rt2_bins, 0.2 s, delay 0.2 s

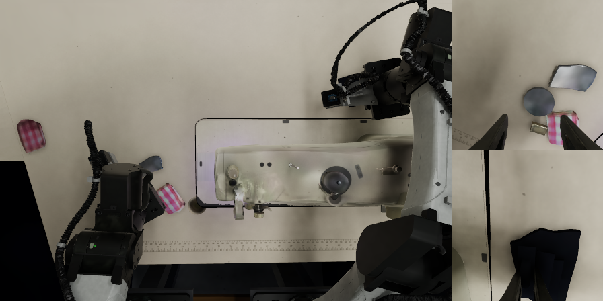R 441 -294 22, -4 -1 -100, 98 17 -4, 13. L 243 167 42, 14 9 -99, 48 -88 -2, 55. Camera 371 4 741, -6 -2 -100, 0 -100 2

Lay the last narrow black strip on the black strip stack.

0 128 128 128 128 128 128 231 128 127 128 128 128 128 108
